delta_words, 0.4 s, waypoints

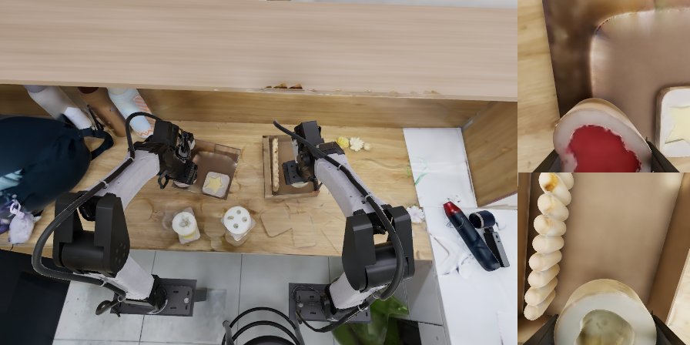R 134 776 340, -5 97 25, 98 -1 21, 71. L -228 803 354, 10 97 23, 96 -3 -29, 62. Camera 852, 1 91 41, 100 -1 0

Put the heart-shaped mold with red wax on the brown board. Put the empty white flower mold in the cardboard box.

R right 1 up 5 away 4 tipaway 1 close 12 L left 4 up 4 away 9 tipaway 2 ccw 3 tipleft 1 close 12
